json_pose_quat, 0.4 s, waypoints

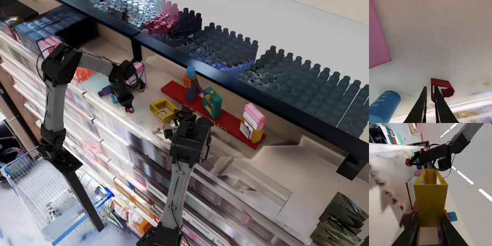R 428 36 111, 18 98 0, 16 -3 99, 36. L 387 308 19, 16 -6 -99, -25 -97 2, 15. Camera -190 -532 1023, 50 42 -75, 64 -77 0
{"right": {"position": [0.428, 0.036, 0.111], "rotation": [0.007, 0.121, 0.698, 0.706], "gripper": 0.036}, "left": {"position": [0.387, 0.308, 0.019], "rotation": [0.018, 0.989, -0.123, 0.081], "gripper": 0.015}}

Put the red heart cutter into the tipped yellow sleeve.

{"right": {"rotation": [0.008, 0.121, 0.698, 0.705], "gripper": 0.000}, "left": {"position": [0.388, 0.308, 0.020], "rotation": [0.018, 0.988, -0.122, 0.088], "gripper": 0.000}}
